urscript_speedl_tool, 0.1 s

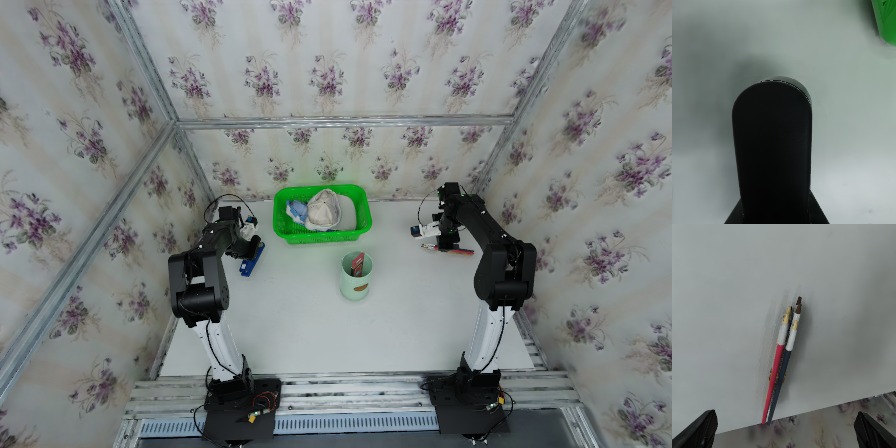R 383 779 584, 15 96 24, -2 -24 97, 88. L -300 834 549, 11 94 32, 98 -5 -20, 27. Camera 888, 1 77 64, 100 -1 0

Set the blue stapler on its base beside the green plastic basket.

speedl(in_tool([0.000, 0.000, 0.000, 0.00, 0.00, 0.00]), a=5) # right
rq_move(1) # right
speedl(in_tool([0.032, -0.018, 0.068, 0.00, 0.00, 0.00]), a=5) # left
rq_move(208) # left
